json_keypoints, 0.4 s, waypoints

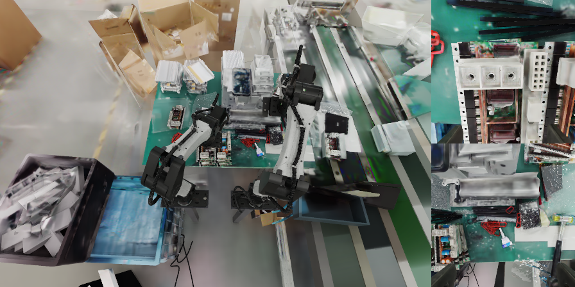R 272 -203 301, 46 0 -89, -3 -100 -2, 94. L 230 62 95, 20 5 -98, 4 -100 -4, 77. Camera -185 36 905, 46 -1 -89, 2 -100 2
{"right": {"points": [216.5, -203.1, 407.6, 273.7, -145.9, 302.2, 269.7, -259.8, 299.8]}, "left": {"points": [206.1, 56.2, 212.2, 231.9, 14.1, 92.6, 227.9, 110.8, 97.0]}}

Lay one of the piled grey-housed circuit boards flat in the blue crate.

{"left": {"points": [208.7, 53.7, 207.9, 233.8, 12.9, 87.9, 229.8, 108.6, 92.8]}}
